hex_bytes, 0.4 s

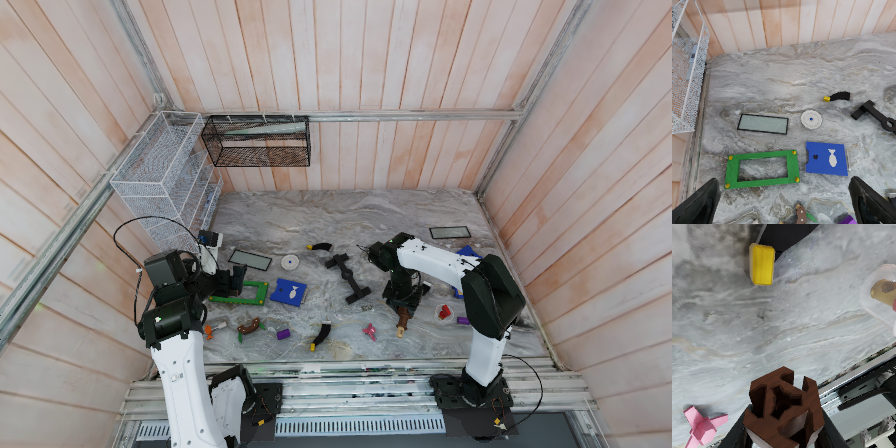R 201 814 324, 20 93 -31, 88 -32 -37, 40. L -276 605 359, 12 58 81, 99 1 -16, 92. Camera 880, 0 78 63, 100 0 0

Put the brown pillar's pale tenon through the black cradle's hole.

8626E671BAD4816592B83800800800800800800000
